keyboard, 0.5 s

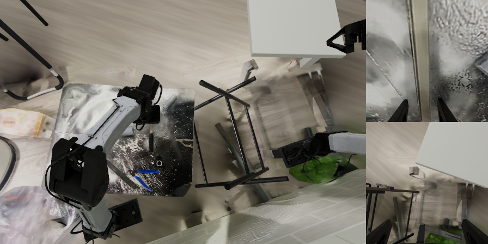R 448 429 340, -16 88 45, 95 1 32, 95. L -136 734 184, 0 100 0, 100 0 6, 40. Camera 749, 0 97 23, 100 0 0

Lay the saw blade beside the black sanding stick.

L> r1 x1
